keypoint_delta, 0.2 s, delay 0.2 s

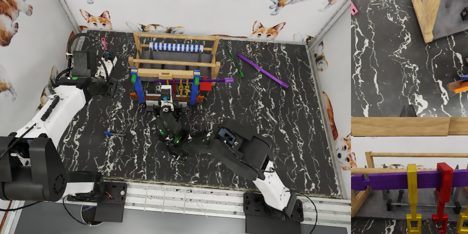R -21 678 404, 2 1 100, 100 -5 -2, 20. L -240 672 426, 10 82 57, 94 11 -32, 0. Camera 801, 1 92 40, 100 -1 0

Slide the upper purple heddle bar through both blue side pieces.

R494486463489508499497500502 L492512518562510426564524431
